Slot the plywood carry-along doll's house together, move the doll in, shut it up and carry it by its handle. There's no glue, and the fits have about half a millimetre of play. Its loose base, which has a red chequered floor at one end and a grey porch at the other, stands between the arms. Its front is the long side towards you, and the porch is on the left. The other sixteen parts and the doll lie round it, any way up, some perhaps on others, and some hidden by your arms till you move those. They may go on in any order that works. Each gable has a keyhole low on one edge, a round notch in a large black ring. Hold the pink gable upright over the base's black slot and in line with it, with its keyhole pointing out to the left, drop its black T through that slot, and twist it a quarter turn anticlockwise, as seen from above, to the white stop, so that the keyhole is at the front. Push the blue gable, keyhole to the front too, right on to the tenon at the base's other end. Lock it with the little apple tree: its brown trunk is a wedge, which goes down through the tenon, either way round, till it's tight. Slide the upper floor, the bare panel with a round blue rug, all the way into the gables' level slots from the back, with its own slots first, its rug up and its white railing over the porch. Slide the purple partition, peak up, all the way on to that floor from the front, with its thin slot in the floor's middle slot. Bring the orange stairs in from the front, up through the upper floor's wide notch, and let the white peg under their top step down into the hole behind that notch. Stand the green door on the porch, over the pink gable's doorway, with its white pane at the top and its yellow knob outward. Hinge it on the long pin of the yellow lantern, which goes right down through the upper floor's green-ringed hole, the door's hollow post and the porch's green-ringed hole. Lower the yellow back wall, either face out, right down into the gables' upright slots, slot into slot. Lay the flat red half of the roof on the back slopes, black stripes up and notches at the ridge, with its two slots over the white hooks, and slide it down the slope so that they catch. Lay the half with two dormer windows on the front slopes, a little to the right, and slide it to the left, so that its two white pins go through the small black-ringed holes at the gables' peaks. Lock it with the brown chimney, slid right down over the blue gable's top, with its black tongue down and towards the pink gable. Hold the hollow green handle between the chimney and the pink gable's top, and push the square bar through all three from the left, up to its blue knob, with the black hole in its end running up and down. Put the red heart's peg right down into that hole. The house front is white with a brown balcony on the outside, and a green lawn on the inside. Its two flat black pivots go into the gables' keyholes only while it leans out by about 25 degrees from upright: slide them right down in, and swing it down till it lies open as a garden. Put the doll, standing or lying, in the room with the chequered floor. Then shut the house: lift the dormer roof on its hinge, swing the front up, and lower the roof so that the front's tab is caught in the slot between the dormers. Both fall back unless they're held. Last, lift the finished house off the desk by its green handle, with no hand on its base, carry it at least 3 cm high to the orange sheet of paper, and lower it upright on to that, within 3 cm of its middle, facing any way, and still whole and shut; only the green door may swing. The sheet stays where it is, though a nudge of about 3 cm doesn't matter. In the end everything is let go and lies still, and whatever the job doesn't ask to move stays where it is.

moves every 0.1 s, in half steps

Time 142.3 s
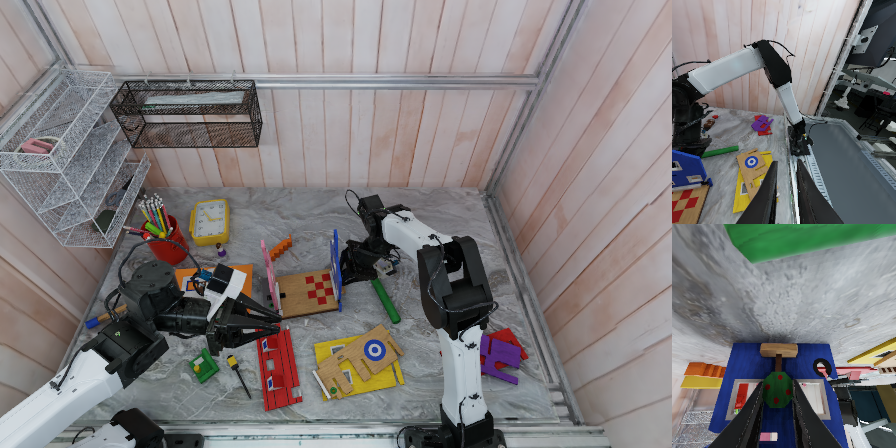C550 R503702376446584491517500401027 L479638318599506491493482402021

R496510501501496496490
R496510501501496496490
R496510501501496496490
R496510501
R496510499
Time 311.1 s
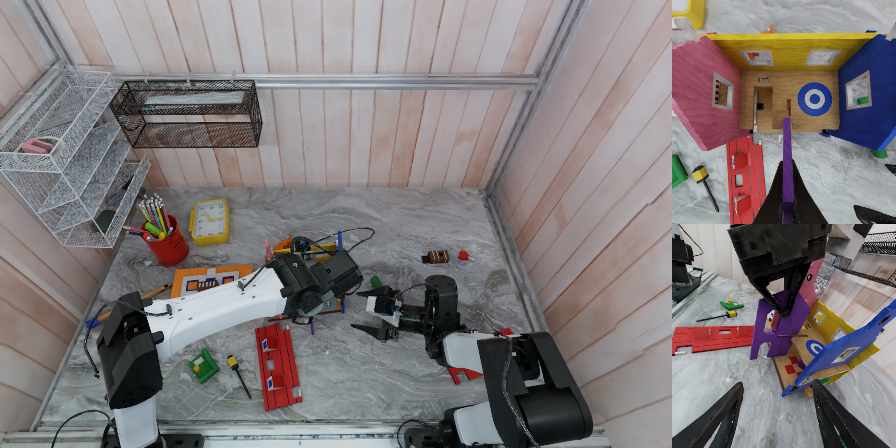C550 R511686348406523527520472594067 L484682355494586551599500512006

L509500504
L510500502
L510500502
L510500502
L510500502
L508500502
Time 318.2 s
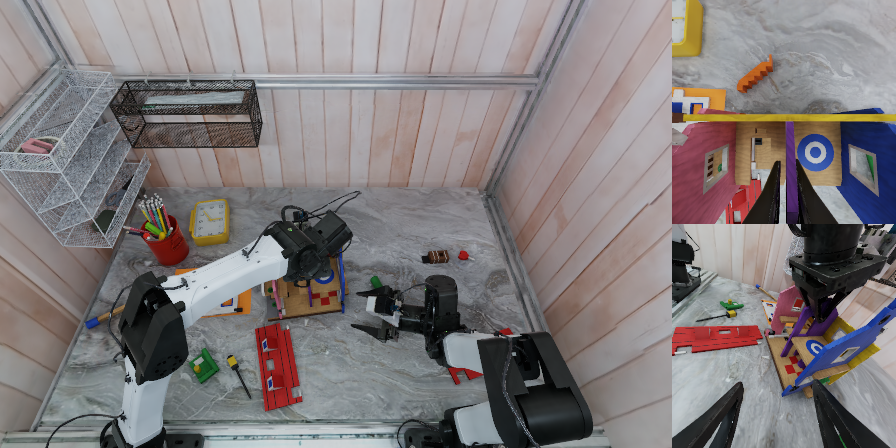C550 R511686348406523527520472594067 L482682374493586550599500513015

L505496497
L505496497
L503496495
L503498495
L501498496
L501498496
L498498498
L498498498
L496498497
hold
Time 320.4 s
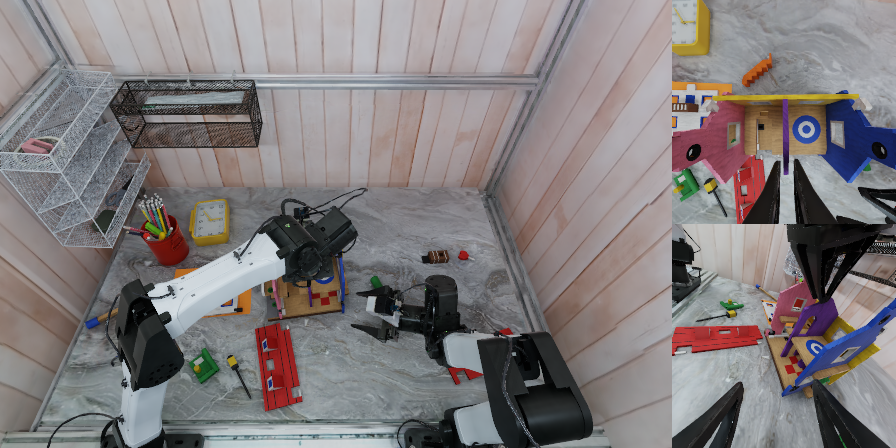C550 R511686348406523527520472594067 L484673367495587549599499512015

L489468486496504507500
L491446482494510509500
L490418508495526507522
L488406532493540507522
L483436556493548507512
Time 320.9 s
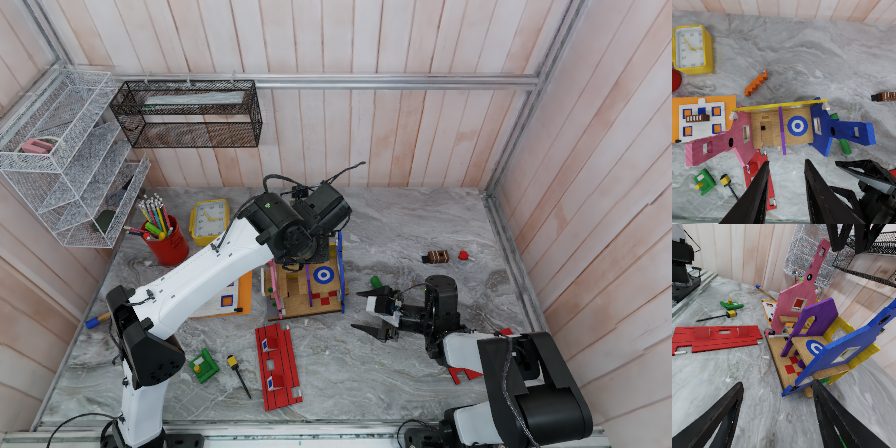C550 R511686348406523527520472594067 L484657368502586551600497502036

L473474572492548511500
L477512563491546515500
L491524567494548511500
L495524575499552506500
L501518576504546501500
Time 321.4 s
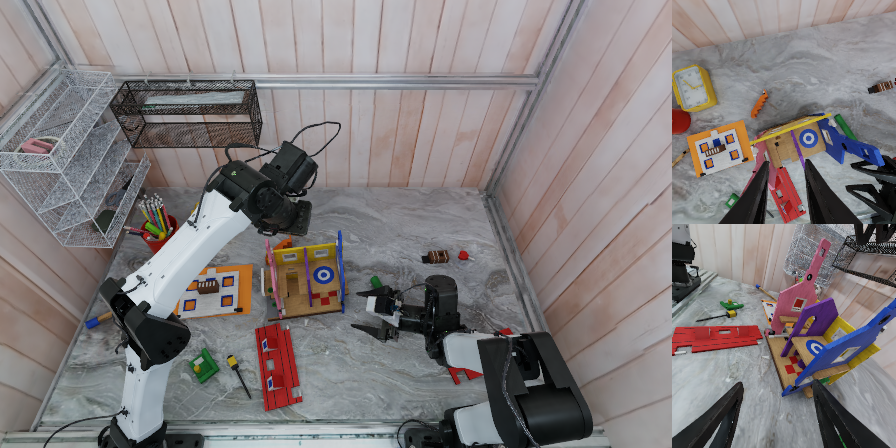C550 R511686348406523527520472594067 L477651381512587548598499479037

L498528583509546498500
L499538586509548498500
L504544574509544498500
L500546573509542498500
L500560571509540498500
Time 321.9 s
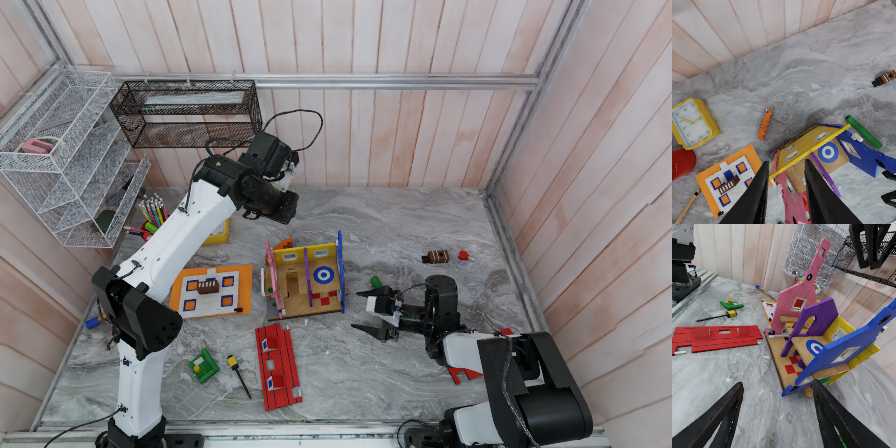C550 R511686348406523527520472594067 L472655394523585547591500458037

L496568573509540498500
L490580569509536498500
L491584567509534498500
L491588564509532498500
L502564551509526498500
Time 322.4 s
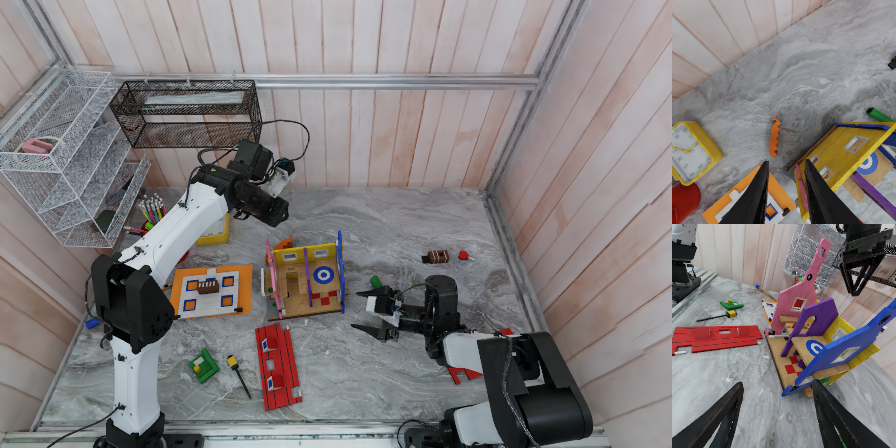C550 R511686348406523527520472594067 L466669404531584544581501441037

L501572545507522497500
L500584541505520497500
L492600539500518498500
L493584537500514498500
L497576534500510498500
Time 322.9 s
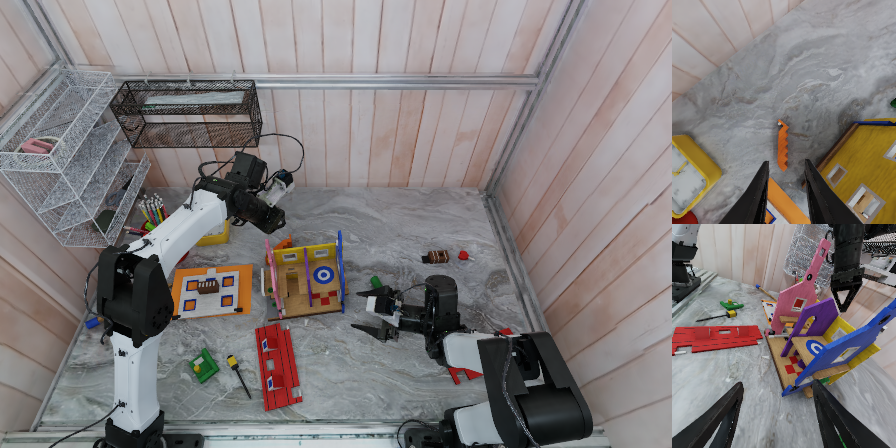C550 R511686348406523527520472594067 L463681408534584542576503435037

L503570525501508496500
L506570522499508496500
L504570519496506497500
L502562521496504497500
L501556515
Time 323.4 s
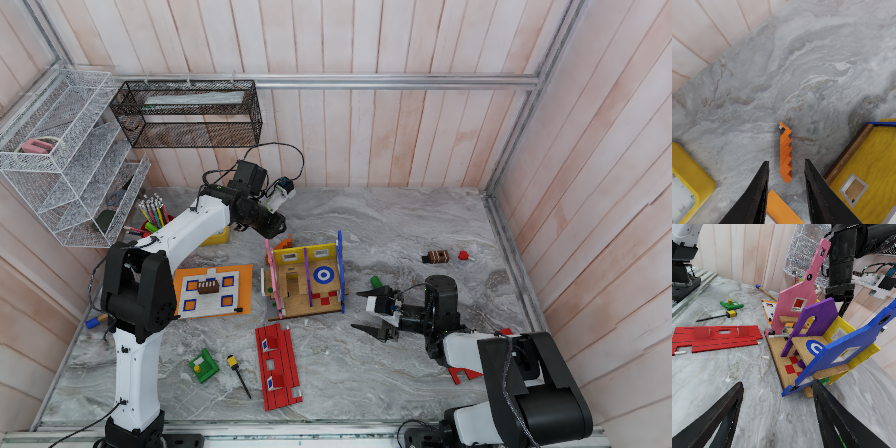C550 R511686348406523527520472594067 L463689410535584541574503433037

L502552511494502499500
L502552509494502499500
L503552507492502498500
L501552506492502498500
L501554504492502498500
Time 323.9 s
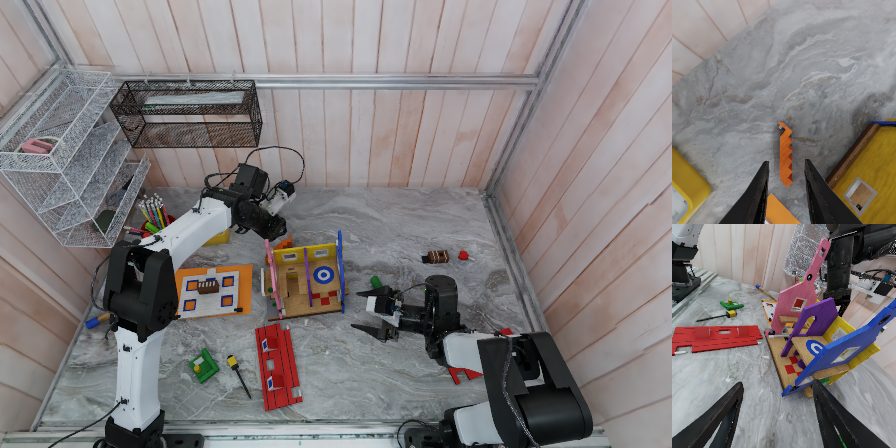C550 R511686348406523527520472594067 L463692410534585540574502433037

L501550504492502498500
L501544504494502499500
L503540507
L503536507
L503536507
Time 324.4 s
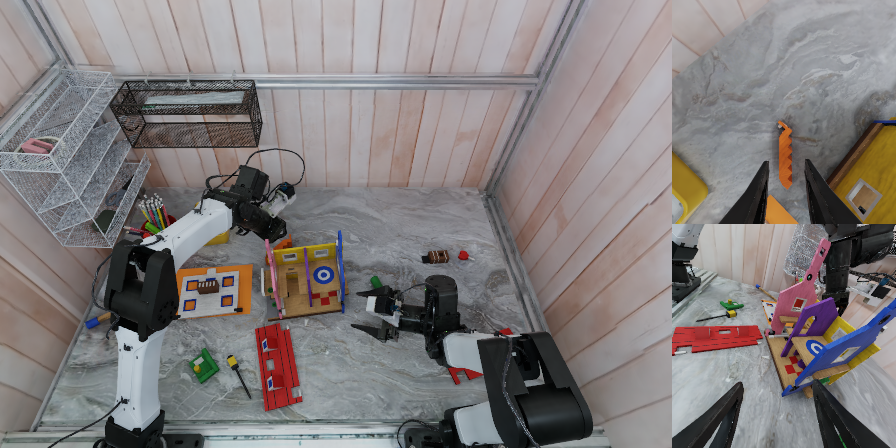C550 R511686348406523527520472594067 L463693410534585540574502433037

L501536506
L501532504
L500520502
L500506502
hold
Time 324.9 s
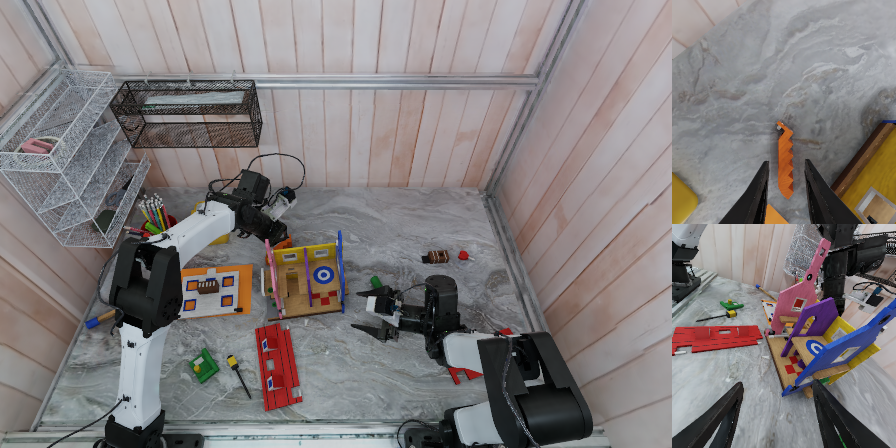C550 R511686348406523527520472594067 L463698410535586538574500432037

hold
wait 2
L505512507
L511524514504500499500
L513538517
L513544515
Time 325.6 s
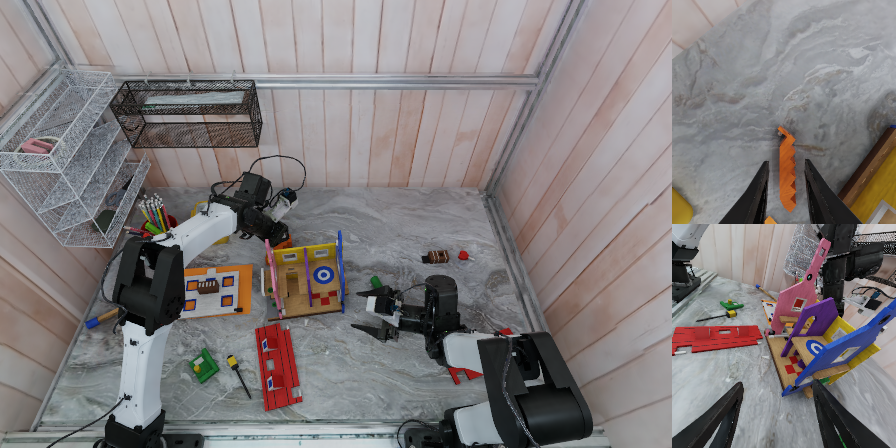C550 R511686348406523527520472594067 L464701412536585539573500432037

L515542509
L513530507
L513522505
L512518502500500500500
L510520500
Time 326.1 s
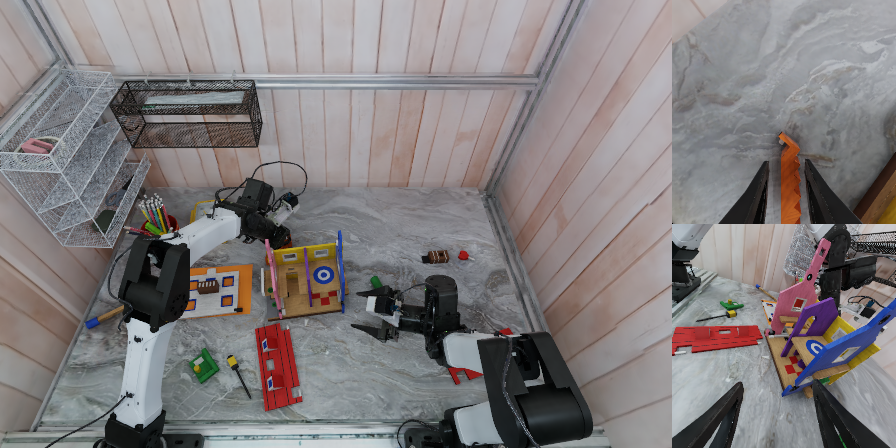C550 R511686348406523527520472594067 L464706414536585539573501432037

L508520500
L509520498
L509520496498500502500
L509520496
L509518496
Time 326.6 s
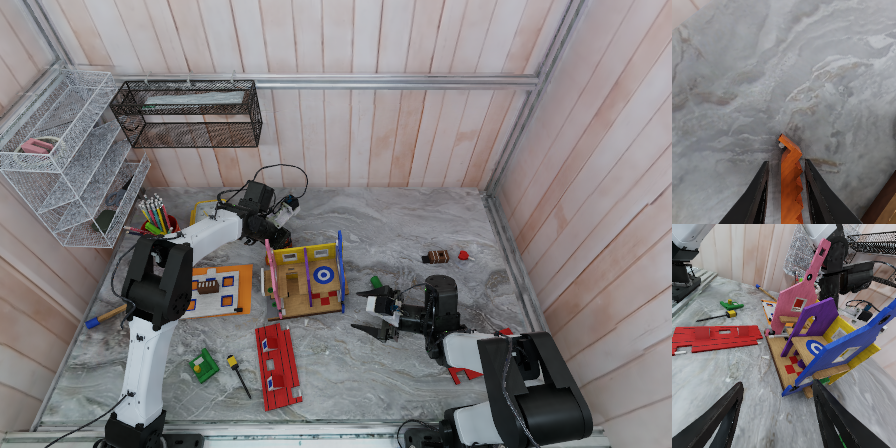C550 R511686348406523527520472594067 L464709414536585539573500432037

L509514496
L509510494
L509506494
L509506494
L507506493
L507506495
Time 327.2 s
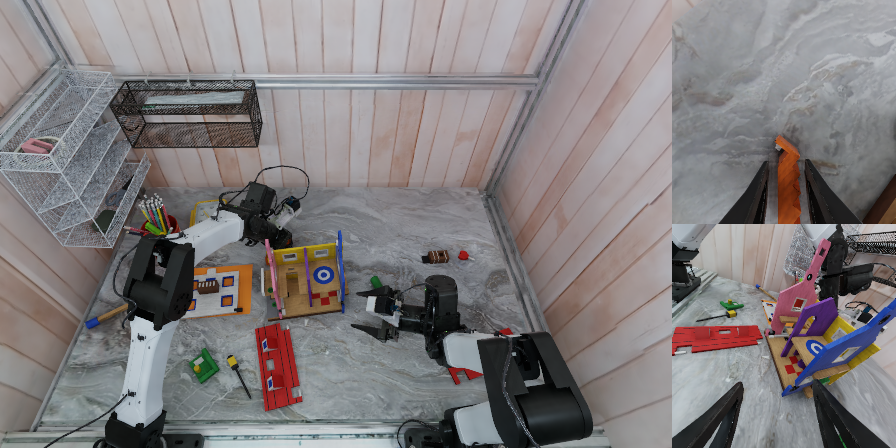C550 R511686348406523527520472594067 L465710413536585538573500431037

L503506496
hold
L496502501
hold
hold
hold
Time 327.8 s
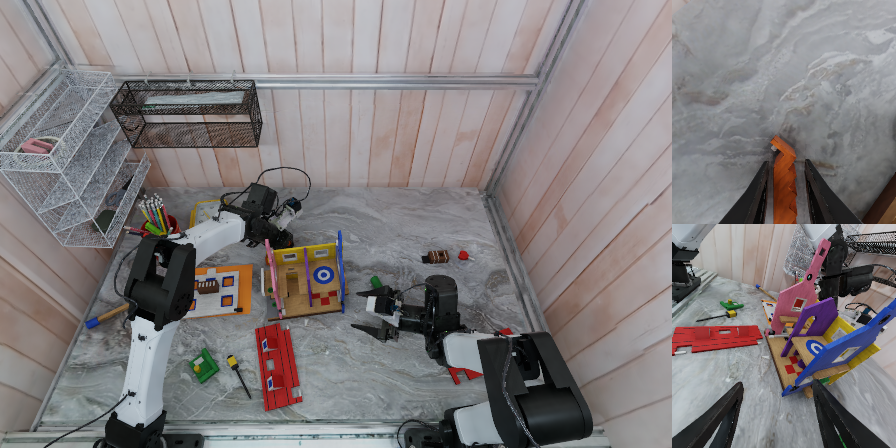C550 R511686348406523527520472594067 L466711413536585538573500432037

hold
L498500502500498502473
L500500502500500500473
L500498500500500500485
L500498500498500500490
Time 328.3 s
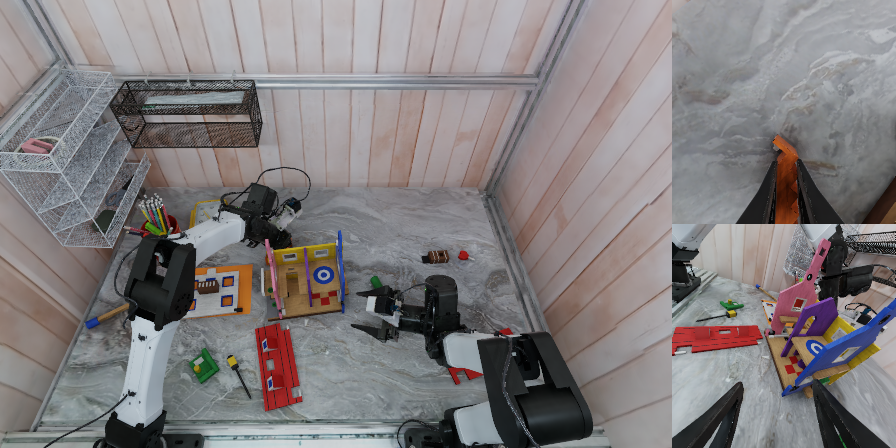C550 R511686348406523527520472594067 L465711413535586538573500432021

L502498500500500500490
L502498500500500500490
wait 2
R507490505494510501500 L497482493496500501490
R516480513485520501500 L495464485491500502490
R508464522484530507476 L501436486492500498490
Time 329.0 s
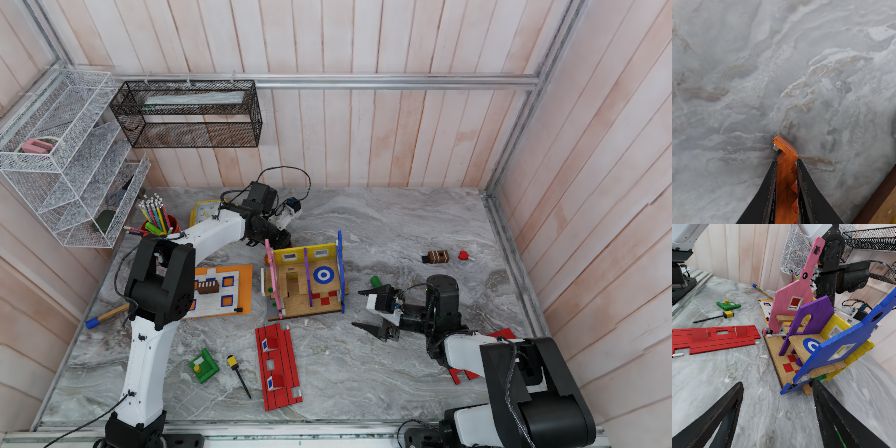C550 R512685350408523531524474593061 L465710412534587536573499432021

R497456528483536513476 L506412489497500495490
R490460531485534515486 L510402492500500492490
R484460527486532520500 L514390489502500488490
R484454527489532522500 L521376486507502483490
R483448523491532525500 L527360485510502480490
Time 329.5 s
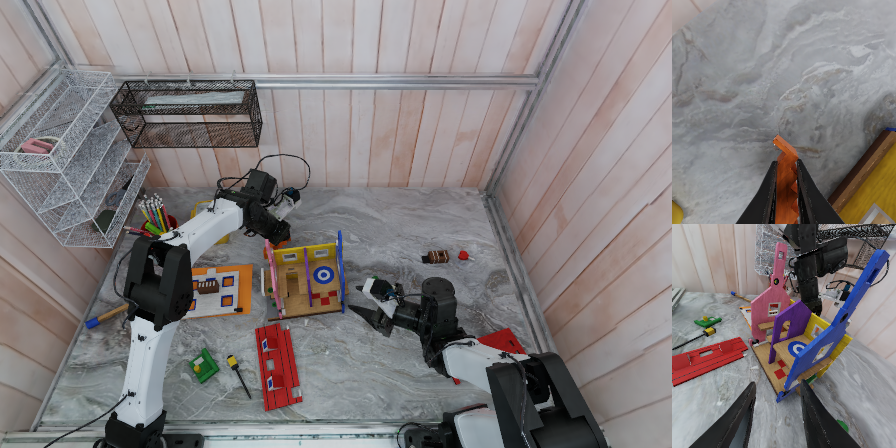C550 R510680353413521544542487590043 L466700411535588533575496434021

R488452520496526522500 L527368487512502480490
R492450521498526522500 L531360488514502478490
R492452519495526524500 L532362482515504476490
R487448516495526526500 L533358476515504474490
R491452515498522522500 L529372479515504476490
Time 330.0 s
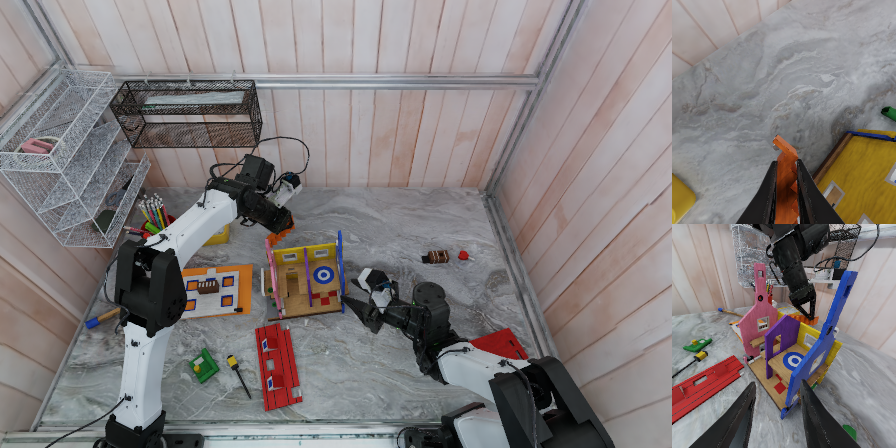C550 R507675355417516554554497584043 L470685410542583537574492434021

R495450517498524522500 L531366478515504474490
R495448517495526524500 L533360476518504471490
R491442516495526526500 L534354472518506469490
R495444517500522522500 L530366473518506473490
R496442522499524524500 L532364472520506471490
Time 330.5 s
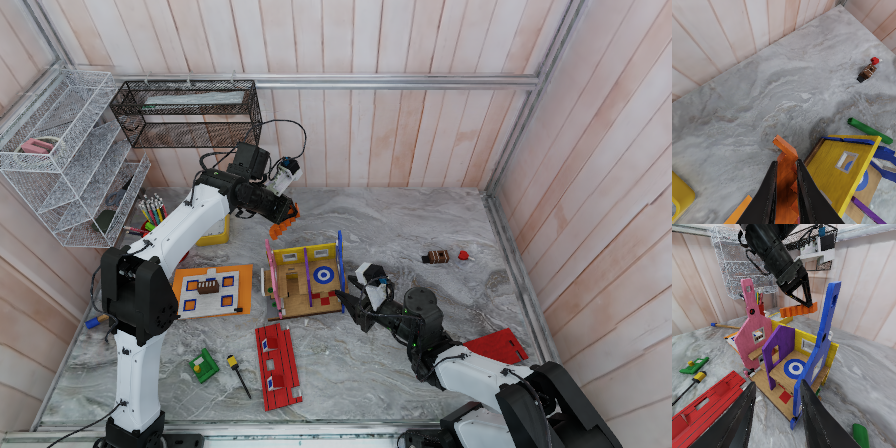C550 R504673356422513562563507577043 L474672408550577540573487433021

R493438523497526524500 L535364468520506469490
R490430520499526526500 L540356465521506465490
R496434520499524524500 L535368468522506470490
R498438518497526524500 L536368464523506468490
R498440518495526524500 L536372460523506466490
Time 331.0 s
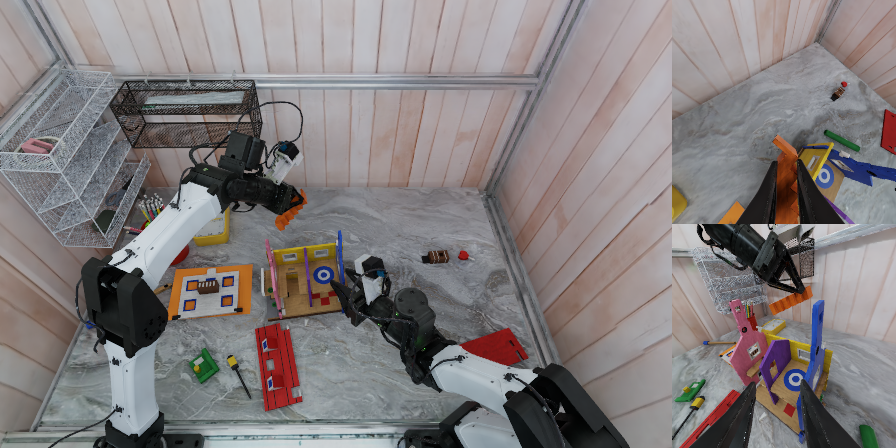C550 R502667358430510571572518568043 L479655404560566545571482432021

R495436515495528526500 L540372455524506462490
R499438516498524522500 L534382460523506466490
R500438512495526524500 L535378456524508462490
R500438512495528526500 L536374452526508460490
R496432507494530529500 L538372442527510456490
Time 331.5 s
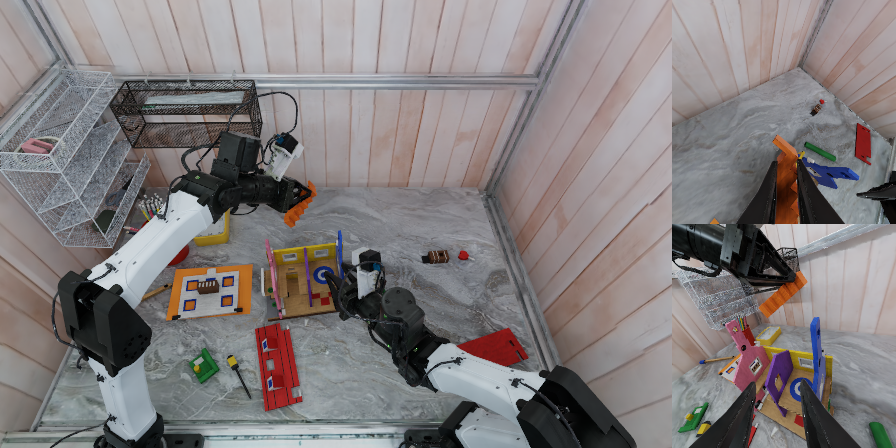C550 R499661359439508579577528557043 L485643397570553548567475430021

R502440509497524524500 L532386453525510464490
R506440509495526526500 L529384447526510460490
R507436507493528527500 L529388438527512458490
R500432502492528529500 L528396430525512458490
R500422498491534533500 L530396420525514458490
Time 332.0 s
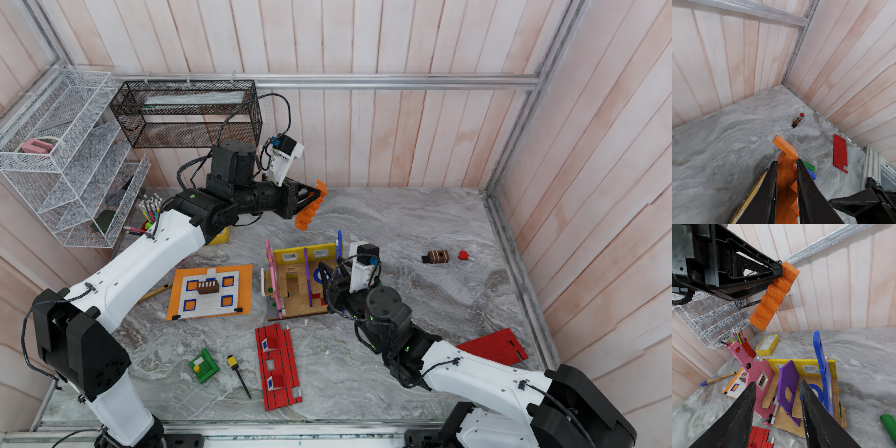C550 R497655359449507586580539545043 L491634388579537548560468427021

R505420497489538536500 L525398415525514456490
R504416493488542538500 L515420423521512465490
R505418493489542536500 L509434436518512473490
R511440496490534529500 L503440456518508479490
R508456502492528521500 L498446469515506485490
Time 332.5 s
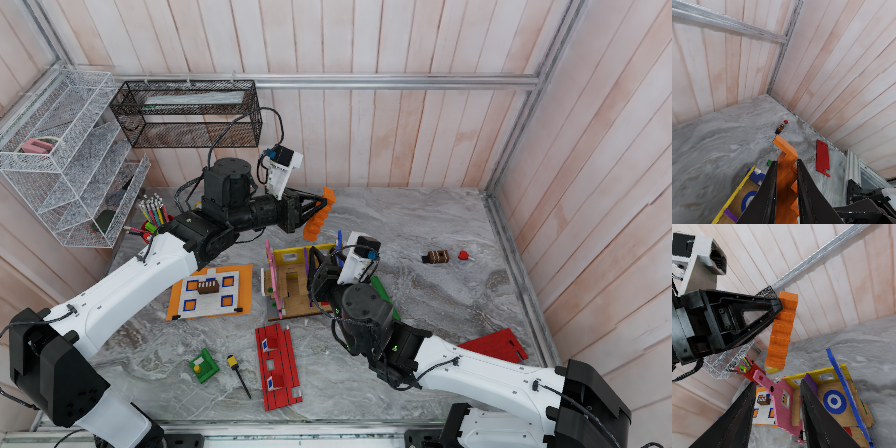C550 R494642356462504593578556529043 L495630379585526546553463423021

R505468505495520517500 L497448475515506487490
R495464503497516516500 L496446477516506489490
R494460501499512516500 L496446477516506489490
R496464499499508514500 L496448477516506489490
R497470505502506511500 L496454479514504491490
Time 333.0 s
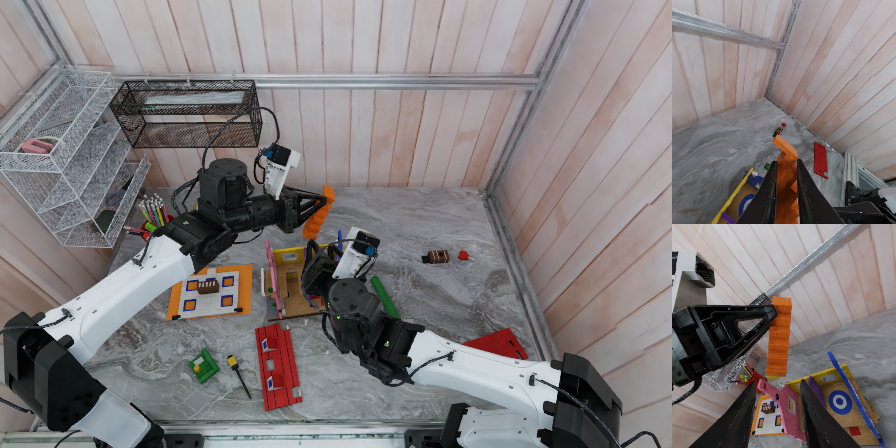C550 R493638357470505595576561520043 L494626377586521546550464422021

R496476509502504509500 L499468485509504494490
R493476513502504509500 L501488494
R493470515504502509500 L502506500
R493466515504502511500 L501512504
R496468511504502511500 L501512504
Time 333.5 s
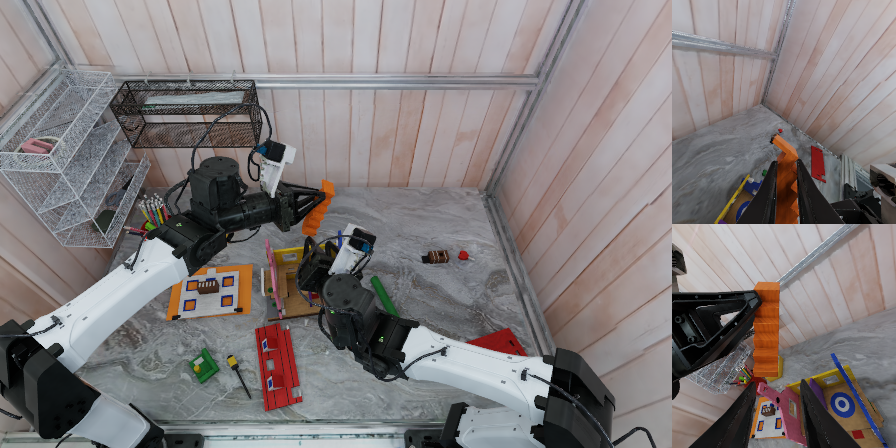C550 R492638359471506596577561519043 L494622376588516545548466419021

R496470507504500509500 L501512504
R497474504504500509500 L501512504
R498474502504500509500 L501512504
R498474502504500509500 L501510504
R498474502504500509500 L501512504
R498476502504500509500 L501510504
R498482502503500507500 L501510504
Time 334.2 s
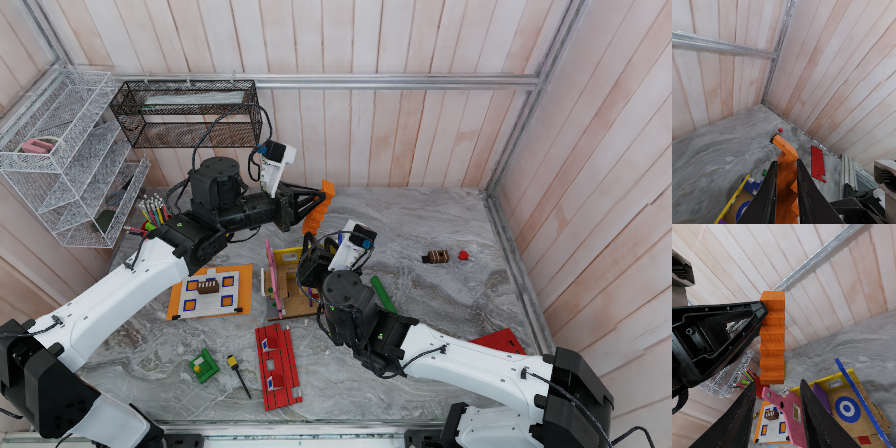C550 R492636360472504596576563519043 L494622376588517545548466419021

R500490500 L500508502
R500496500 L500506502
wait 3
R499498504
R496498509
R495498513
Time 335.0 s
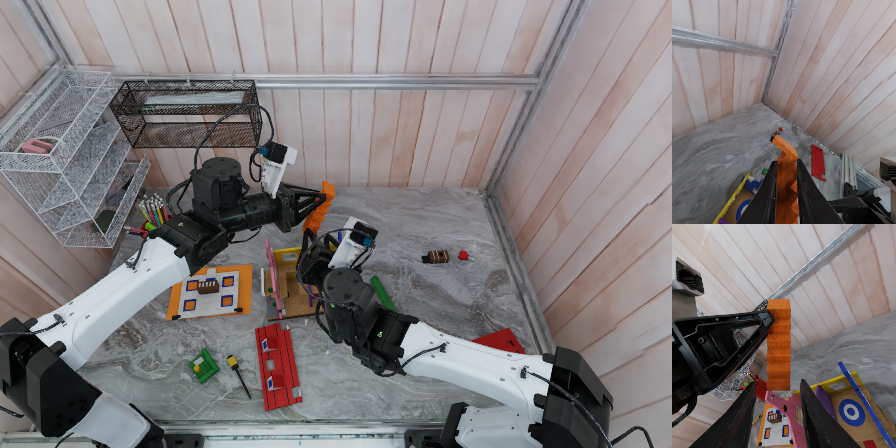C550 R492634361472503596574564519043 L495623376588518545548465420021

R493500515
R493502515
R493500517
R493500517
R491498516
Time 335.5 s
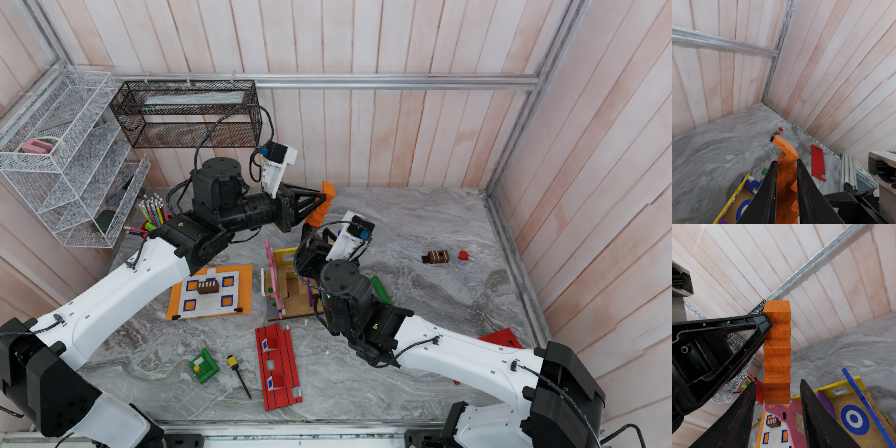C550 R491635364473504596575564519043 L495623376588518545548465420021

R493500515
R493500517
R495500513
R495500507
R496498501
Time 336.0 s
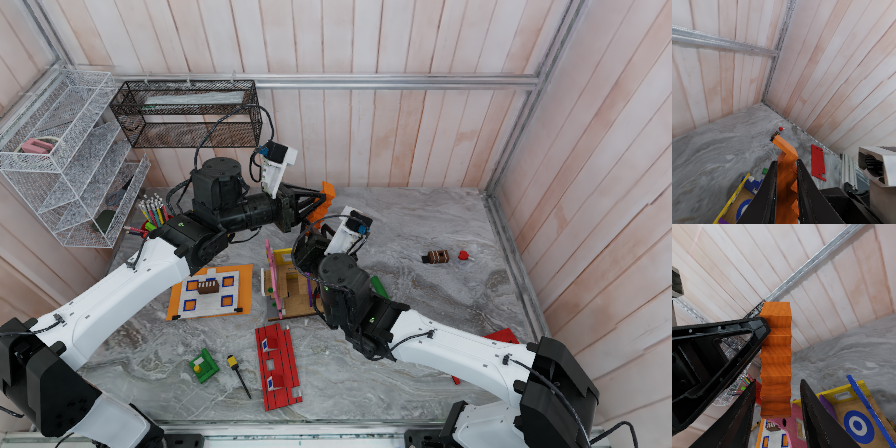C550 R490635367472504596575564519043 L495623376588518545548465420021

hold
hold
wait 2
R498500500500502498472
R500502500500502498472
R500502500500502498485
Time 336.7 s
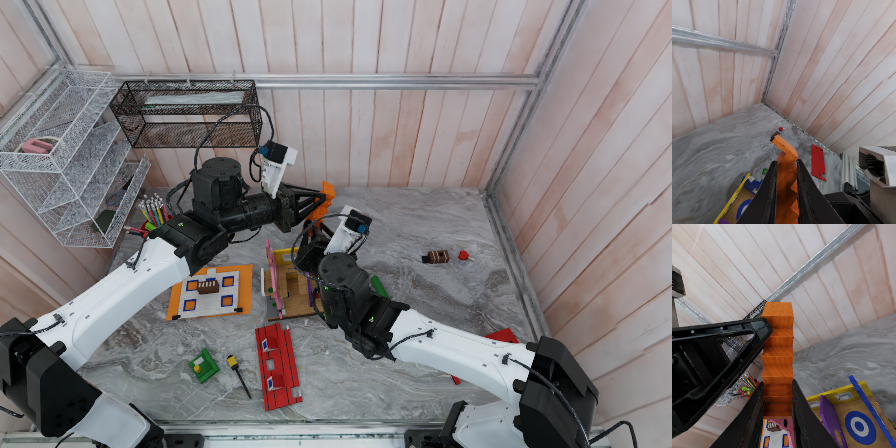C550 R490634367472503596574564519025 L495623376588518545548465420021

R502502500500500498490
R500500500500500498490
R500502500500500498490
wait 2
L500500500500500500517
L500498500500500500517
L500500498500500500513
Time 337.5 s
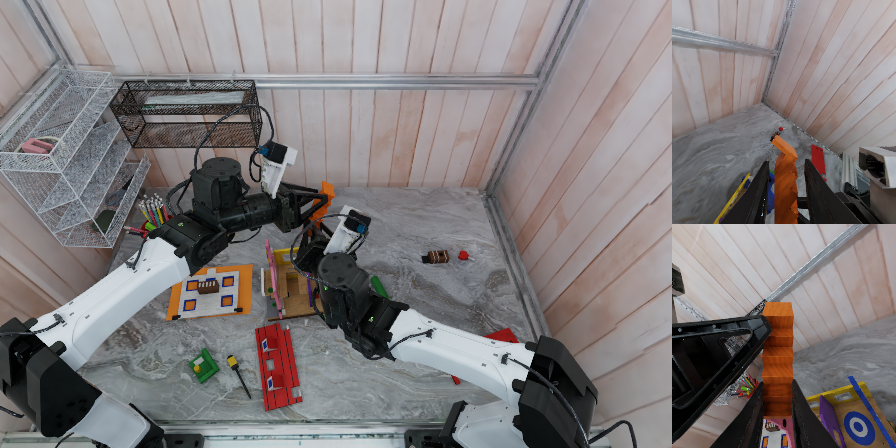C550 R490635367472504596575563519025 L495623376588518545548465420036

hold
L489498496
L479498492
R503502496 L472494486
R505502495500502500490 L467482481
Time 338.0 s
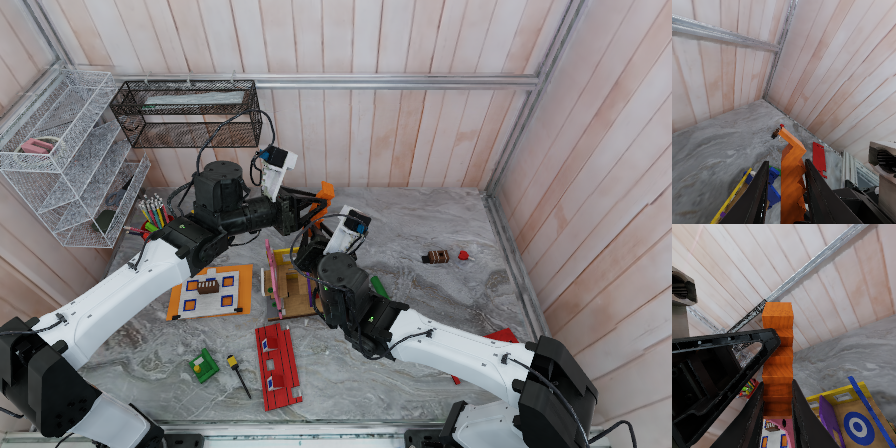C550 R490635367472504596575563520025 L493626376587520545549464421037

R514516480499504496490 L471470480
R525530466498506491490 L479466482507500497500
R530554451496508487490 L487472485
R531562445495508483490 L491480486
R530560453497508485490 L490482488
